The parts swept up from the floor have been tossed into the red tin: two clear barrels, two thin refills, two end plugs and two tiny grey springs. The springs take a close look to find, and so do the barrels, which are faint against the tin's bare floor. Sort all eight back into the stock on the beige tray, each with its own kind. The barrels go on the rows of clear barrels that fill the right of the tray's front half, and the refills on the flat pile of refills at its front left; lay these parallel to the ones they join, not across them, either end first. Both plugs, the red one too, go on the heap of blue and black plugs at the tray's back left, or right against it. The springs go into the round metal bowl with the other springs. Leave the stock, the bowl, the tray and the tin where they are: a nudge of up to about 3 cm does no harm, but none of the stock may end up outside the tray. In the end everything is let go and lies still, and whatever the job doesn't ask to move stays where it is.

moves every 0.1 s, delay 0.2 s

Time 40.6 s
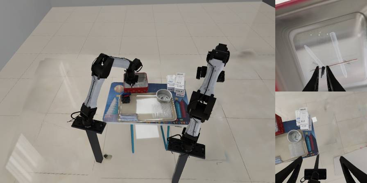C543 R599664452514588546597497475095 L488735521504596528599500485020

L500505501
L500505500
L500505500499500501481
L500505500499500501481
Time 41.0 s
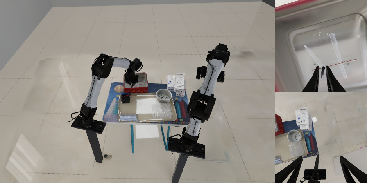C543 R599664452514588546597497475095 L488735522504596528599500485020

L499506499499500501493
L499505499499500501495
L499505499499500501495
L499505499499500500495
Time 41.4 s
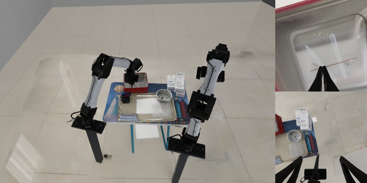C543 R599664452514588546597497475095 L488735522504596528599500485006

L499499499
L499494499501500499495
L500481498503500497495
L500469498505500495495
L500456498508500493495
L500443499510500491495
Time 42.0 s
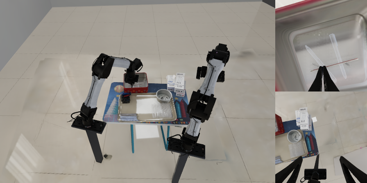C543 R599664452514588546597497475095 L488735522504596528599501485006

L502436501512500490495
L503436503512500490495
L502451501509500492495
L500466500506500494495
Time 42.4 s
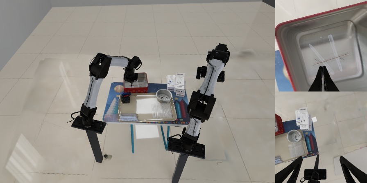C543 R599664452514588546597497475095 L488727522507594533599497485006

L500474499505500496495
L500475499504500496495
L501475499504500496495
L500475499505500496495
L500475499504500496495
L500478500504500496495
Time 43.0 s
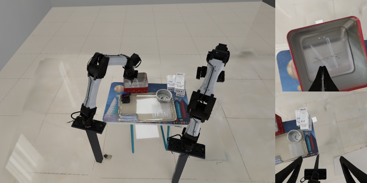C543 R599664452514588546597497475095 L488722522510593535599495485006

L501486501503500497495
L502496500
L501503500
L501504500
